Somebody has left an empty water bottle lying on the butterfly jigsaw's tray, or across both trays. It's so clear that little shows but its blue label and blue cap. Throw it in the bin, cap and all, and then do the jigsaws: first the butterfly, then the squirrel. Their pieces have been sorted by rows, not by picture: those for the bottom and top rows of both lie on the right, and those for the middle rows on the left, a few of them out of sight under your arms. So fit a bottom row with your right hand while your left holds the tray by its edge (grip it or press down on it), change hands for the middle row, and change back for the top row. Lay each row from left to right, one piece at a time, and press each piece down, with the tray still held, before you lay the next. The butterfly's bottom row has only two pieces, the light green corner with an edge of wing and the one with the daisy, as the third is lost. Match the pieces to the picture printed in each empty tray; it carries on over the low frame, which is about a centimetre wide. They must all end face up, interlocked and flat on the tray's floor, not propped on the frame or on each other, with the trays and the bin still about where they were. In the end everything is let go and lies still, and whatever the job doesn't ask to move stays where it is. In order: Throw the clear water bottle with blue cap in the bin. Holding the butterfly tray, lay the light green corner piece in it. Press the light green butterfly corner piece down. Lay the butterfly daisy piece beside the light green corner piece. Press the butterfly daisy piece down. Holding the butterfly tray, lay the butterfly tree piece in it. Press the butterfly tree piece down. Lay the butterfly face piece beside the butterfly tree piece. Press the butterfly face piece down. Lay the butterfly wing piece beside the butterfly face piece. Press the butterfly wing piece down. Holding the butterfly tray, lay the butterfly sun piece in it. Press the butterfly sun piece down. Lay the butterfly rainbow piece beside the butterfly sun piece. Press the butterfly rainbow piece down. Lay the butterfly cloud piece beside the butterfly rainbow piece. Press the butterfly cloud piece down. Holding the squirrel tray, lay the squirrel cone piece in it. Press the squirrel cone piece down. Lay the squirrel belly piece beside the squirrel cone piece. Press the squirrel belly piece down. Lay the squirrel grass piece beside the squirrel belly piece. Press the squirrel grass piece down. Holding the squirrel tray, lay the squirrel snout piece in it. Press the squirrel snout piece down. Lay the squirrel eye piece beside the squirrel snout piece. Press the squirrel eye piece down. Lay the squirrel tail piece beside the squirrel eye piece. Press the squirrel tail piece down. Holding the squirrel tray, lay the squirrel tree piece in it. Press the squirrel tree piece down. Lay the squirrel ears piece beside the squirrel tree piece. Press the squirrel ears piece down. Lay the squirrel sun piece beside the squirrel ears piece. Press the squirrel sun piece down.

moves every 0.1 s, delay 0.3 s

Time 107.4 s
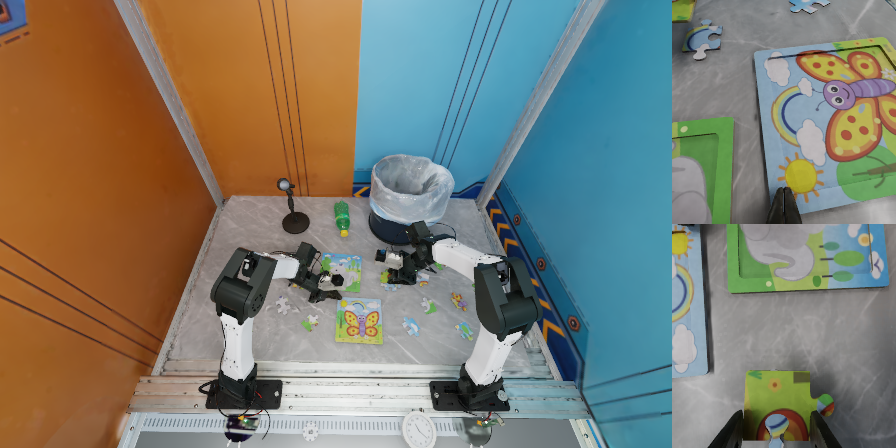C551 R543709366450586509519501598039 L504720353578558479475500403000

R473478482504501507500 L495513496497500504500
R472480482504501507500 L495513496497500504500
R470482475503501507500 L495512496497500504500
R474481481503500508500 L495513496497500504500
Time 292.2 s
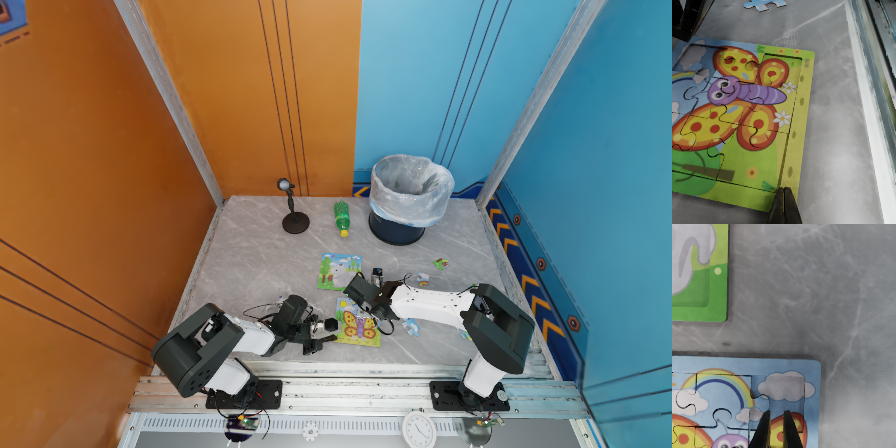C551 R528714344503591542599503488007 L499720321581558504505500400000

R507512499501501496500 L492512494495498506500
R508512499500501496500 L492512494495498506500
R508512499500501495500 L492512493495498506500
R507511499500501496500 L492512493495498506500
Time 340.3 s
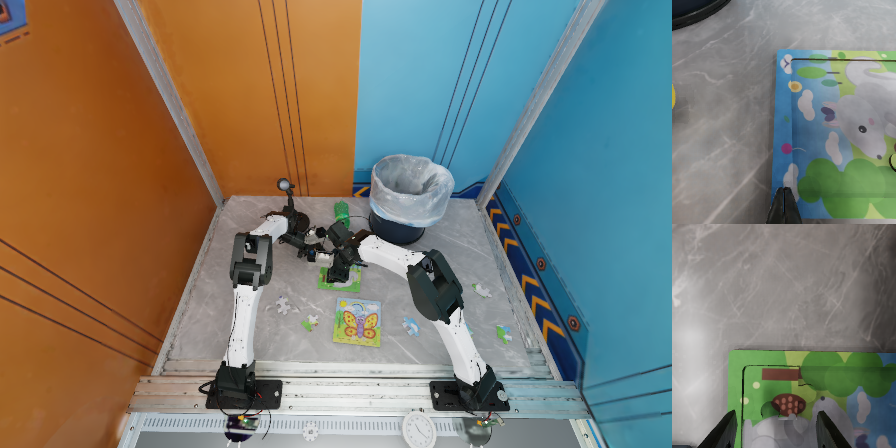C551 R491710373457590508512497599047 L490720399581558489487498401000

R508523491494503490495 L495514496498500505500
R510521493495503493494 L496514496498500505500
R507518496497503495494 L496514496498500505500
R506518497497503496494 L496514496498500505500
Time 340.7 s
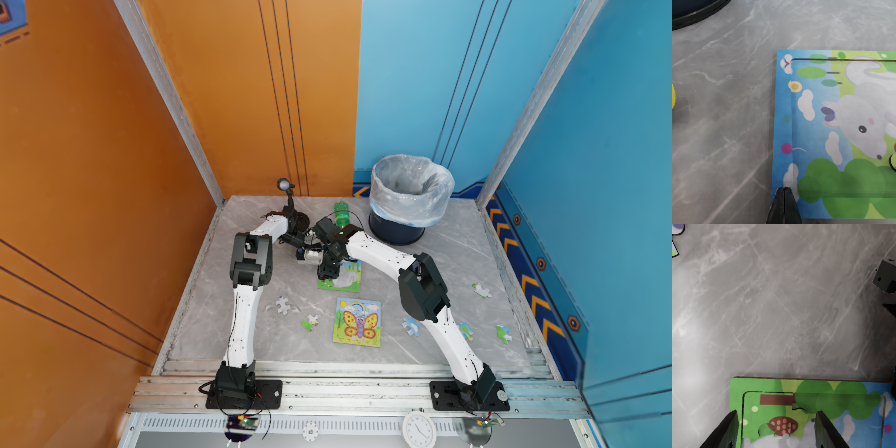C551 R487712372464593506510497599043 L490720399581558489487498401000

R506520497497503496494 L495514496498500505500
R505520498498503497494 L495514496498500505500
R505519498498503497494 L495514496498500505500
R504517499498503498494 L496514495498500505500
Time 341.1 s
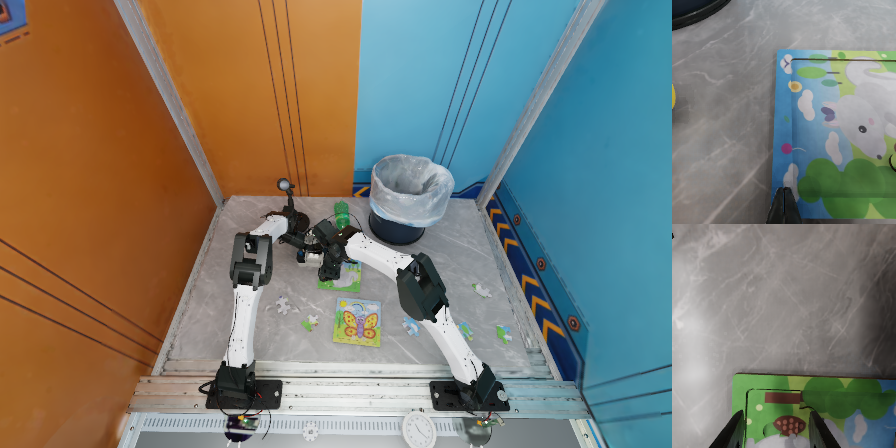C551 R488713371466594506510498599036 L490720399581558489487498401000

R503514499498503498494 L496514495498500505500
R503514499498503498494 L495514496498500505500
R504515498498503498494 L495514496498500505500
R504516498498503498494 L495514496498500505500
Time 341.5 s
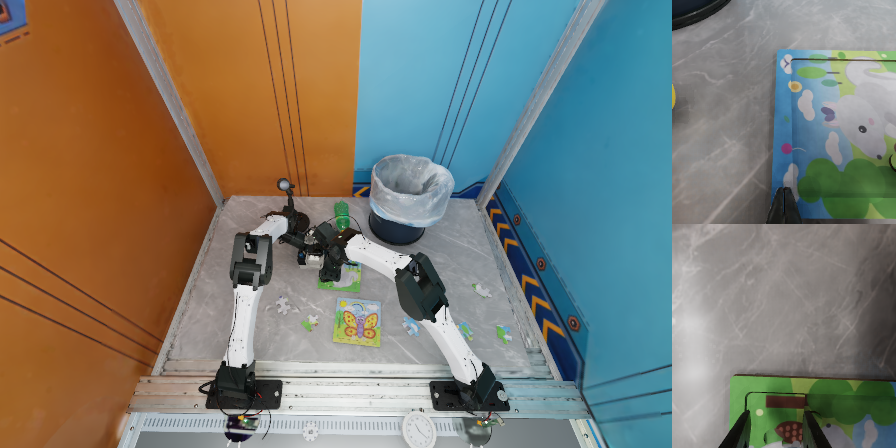C551 R488715371466594506510498599029 L490720399581558489487498401000

R504515498498503497494 L495514496498500505500
R504513498498503497494 L495514496498500505500
R504513498497503497494 L496514496498500505500
R504516498497503496494 L496514496498500505500
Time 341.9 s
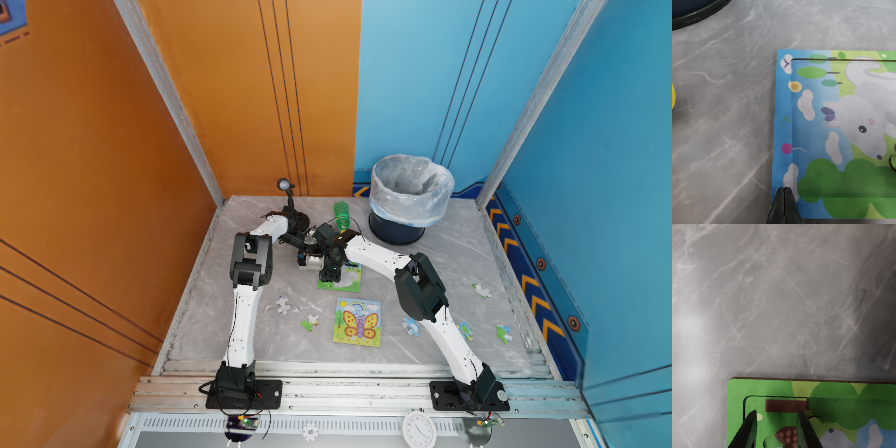C551 R488717371466594505510498599021 L490720399581558489487498401000

R503518498496503496494 L496514496498500505500
R503516498497503496494 L495514496498500505500
R504513498497503496495 L495514496498500505500
R505516496496503496495 L495514495498500505500
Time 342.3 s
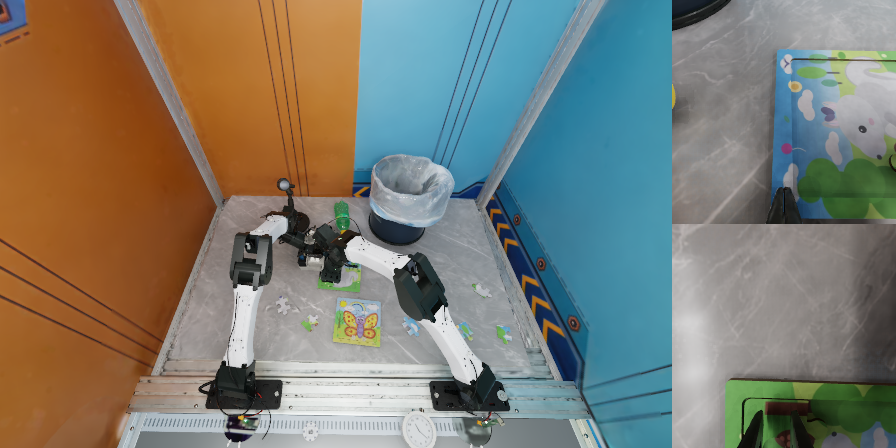C551 R489719371468595505510499599014 L490720399581558489487498401000

R505515496496503496495 L496514495498500505500
R506515496497503496495 L495514496498500505500
R506515496497502496500 L495514496498500505500
R506515496497502496500 L495514496498500505500
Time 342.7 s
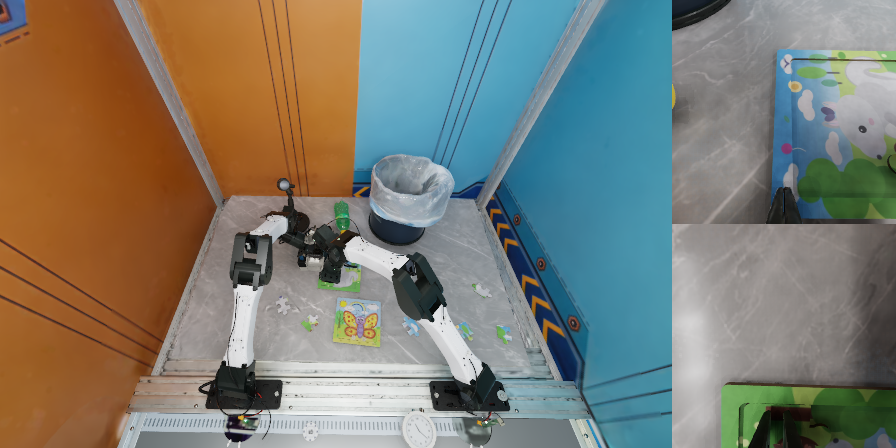C551 R488719371468594505511499599004 L490720399581558489487498401000

R506515496497502496500 L496514495498500505500
R506515496497502496500 L496514495498500505500
R506515496497502496500 L495514496498500505500
R506514496497502496500 L495514496498500505500
R506514496497502496500 L495514495498500505500
R505513496497501496500 L496514495498500505500
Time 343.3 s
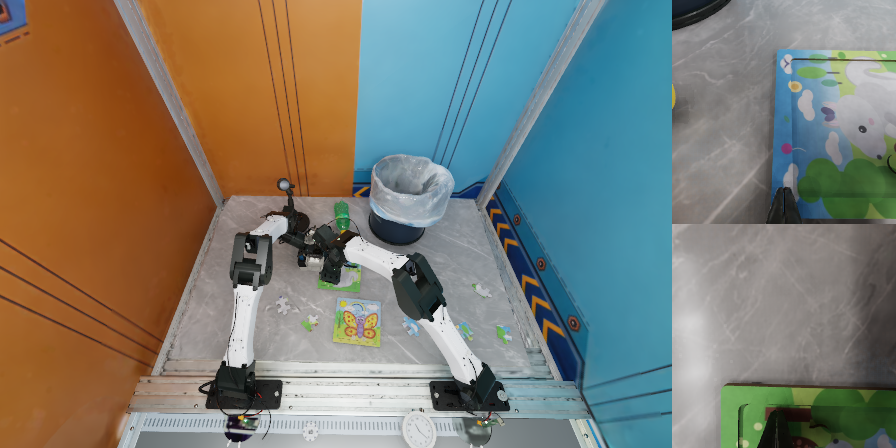C551 R488719371468594505511499599000 L490720399581558489487498401000

R504513497498501497500 L496514495498500505500
R504513497498500497500 L496514495498500505500
R505513497498500497500 L495514496498500505500
R505513496498500496500 L495514496498500505500
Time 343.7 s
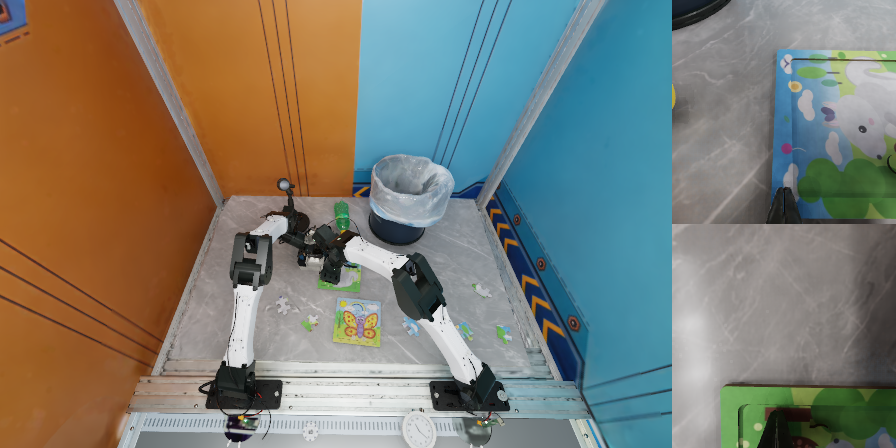C551 R488719371468595505513500599000 L490720399581558489487498401000

R505513497498500497500 L495514496498500505500
R505513497498500497500 L495514496498500505500
R504513497498500497500 L495514496498500505500
R505513497498500497500 L495514496498500505500
R505513497498500497500 L496514496498500505500
R501499500500500499500 L496514496498500505500
R499485502503500502500 L496514496498500505500
R496472505505500504500 L495514496498500505500
R493459508507500507500 L495514496498500505500
R493454508507500507500 L495514496498500505500
R492449508508500508500 L495514496498500505500
R492449508508500508500 L496514496498500505500
R491450508508499509500 L496514496498500505500
R491450508508499509500 L496514496498500505500
R490450508508499509500 L495514496498500505500
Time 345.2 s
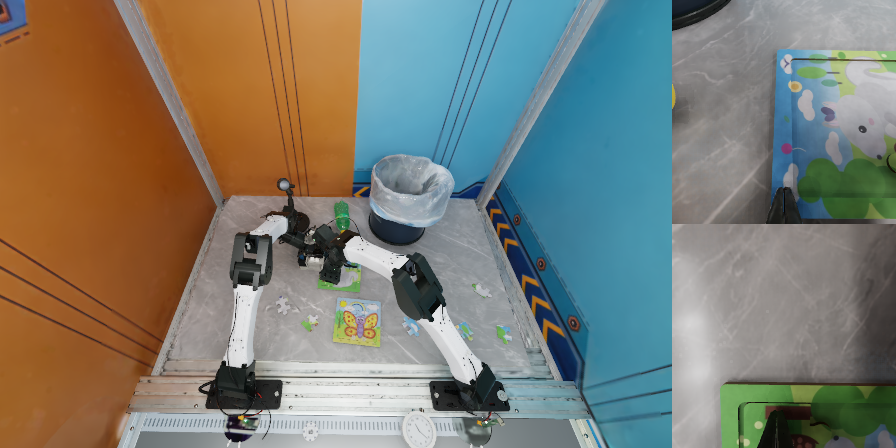C551 R489719371469595505513500599000 L490720399581558489487498401000

R490450508508499509500 L495514496498500505500
R490451508508499509500 L495514496498500505500
R499449507507503509540 L495514496498500505500
R508454504506506507540 L495514496498500505500
R523465500503512505539 L496514496498500505500
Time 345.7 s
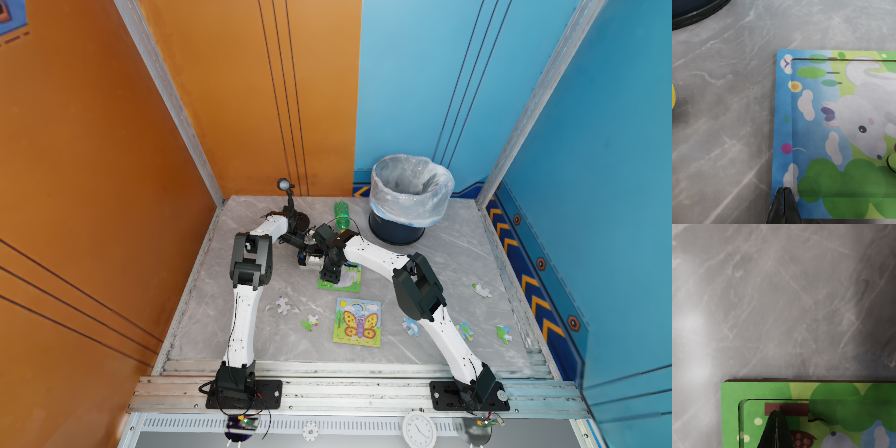C551 R488716372467594506513498599000 L490720399581558489487498401000

R536479499500517502516 L496514496498500505500
R531491503500516501509 L496514496498500505500
R533494507501518501500 L495514496498500505500
R534494506502520502500 L495514496498500505500
